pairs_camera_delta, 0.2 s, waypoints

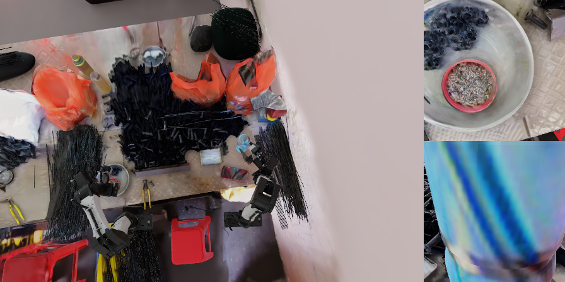R 185 29 1334, -63 -71 31, 77 -63 11, 62. L -536 236 1264, 4 2 100, 99 16 -5, 93. Camera 1419, 0 -26 -96

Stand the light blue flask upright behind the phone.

R: position x=-9 y=+18 z=+21 rotation rx=-2.9 ry=-3.7 rz=-2.6 grip=-41 | L: position x=+0 y=+0 z=+0 grip=+1
